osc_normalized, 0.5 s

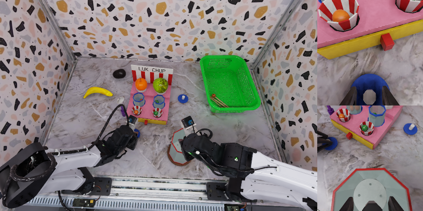R 160 -92 180, 62 34 -71, 49 -87 2, 43. L 239 131 33, 69 -28 -67, -39 -92 -1, 31. Camera -102 14 843, 53 0 -85, 4 -100 2

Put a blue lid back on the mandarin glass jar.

[-0.003, 0.002, -0.002, 0.004, 0.002, -0.003, 0.07, 0.002, -0.002, -0.002, 0.000, 0.000, 0.000, 0.32]
